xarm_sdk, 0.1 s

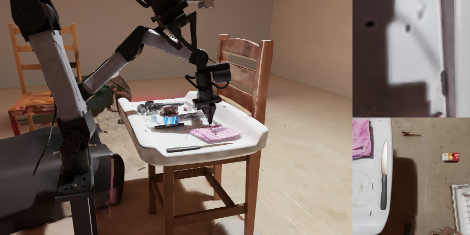R 272 -269 323, 48 0 -88, 0 -100 0, 92. L 482 57 26, 17 2 -98, 98 -14 17, 4. Camera 56 -914 345, 27 92 -28, 96 -29 -1
right.set_servo_cartesian([272.4, -268.5, 323.1, -179.7, -28.9, -0.1])
right.set_gripper_position(850)
left.set_servo_cartesian([481.5, 57.0, 25.8, 170.2, -2.3, 82.5])
left.set_gripper_position(38)

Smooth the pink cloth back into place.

right.set_servo_cartesian([272.3, -268.4, 323.2, -179.7, -28.9, -0.2])
left.set_servo_cartesian([481.2, 63.1, 38.0, 170.3, -1.1, 82.3])
left.set_gripper_position(407)
